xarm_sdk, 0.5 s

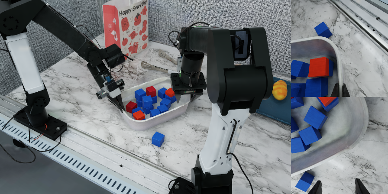R 256 -122 118, 14 10 -98, 55 -83 0, 44. L 158 64 64, -25 -74 -63, -83 50 -26, 6. Camera -366 -326 658, 67 38 -64, 49 -87 0
right.set_servo_cartesian([255.7, -122.4, 118.3, -179.8, -10.1, 33.5])
right.set_gripper_position(391)
left.set_servo_cartesian([158.1, 63.6, 64.2, -157.5, -47.3, -138.0])
left.set_gripper_position(51)

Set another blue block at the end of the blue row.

right.set_servo_cartesian([304.2, -38.5, 119.9, -179.2, -12.3, 0.4])
left.set_servo_cartesian([157.9, 63.3, 64.2, -157.5, -47.3, -138.1])
left.set_gripper_position(7)
